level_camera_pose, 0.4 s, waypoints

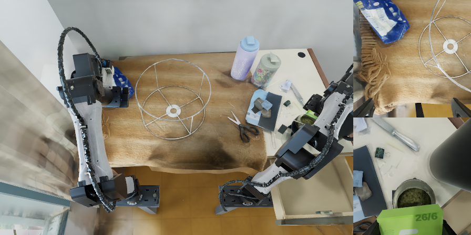R 546 732 415, 27 92 28, 75 -2 -66, 68. L -231 604 406, 2 87 49, 100 0 -3, 93. Camera 914, -2 88 48, 100 2 0
R637683354527592528575498434068 L442651351502587549600500497093

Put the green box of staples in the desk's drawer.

R642698317514592537595498470064
